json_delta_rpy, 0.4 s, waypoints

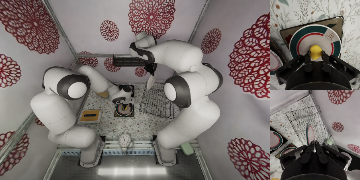R 480 -216 391, -27 -37 -89, -52 -72 46, 5. L 338 60 37, 2 16 -99, -98 20 1, 36. Camera -127 -51 896, 64 -1 -77, -1 -100 0

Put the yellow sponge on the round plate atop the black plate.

{"right": {"position": {"x": -0.1, "y": 0.0, "z": 0.1}, "grip": 0.00}, "left": {"position": {"x": 1.7, "y": -0.4, "z": -1.1}, "rotation": {"roll": 0.2, "pitch": -0.5, "yaw": -0.5}, "grip": 0.75}}
